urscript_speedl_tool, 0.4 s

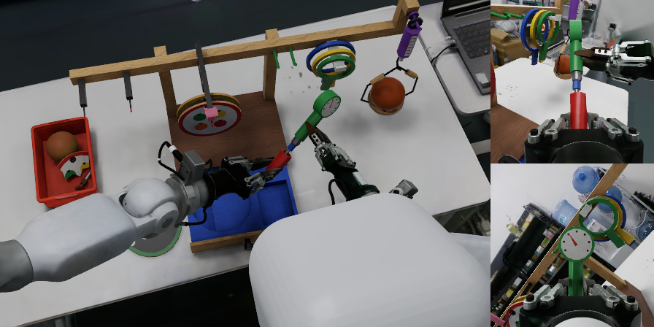R 133 1066 600, -47 8 88, 54 81 21, 22. L 61 1124 542, 78 43 46, 57 -19 -80, 25. Camera 1314, 0 90 44, 100 0 0

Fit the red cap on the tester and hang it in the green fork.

speedl(in_tool([0.000, 0.000, 0.000, 0.00, 0.00, 0.00]), a=5) # right
rq_move(255) # right
speedl(in_tool([0.019, 0.000, 0.011, 0.00, 0.00, 0.00]), a=5) # left
rq_move(255) # left
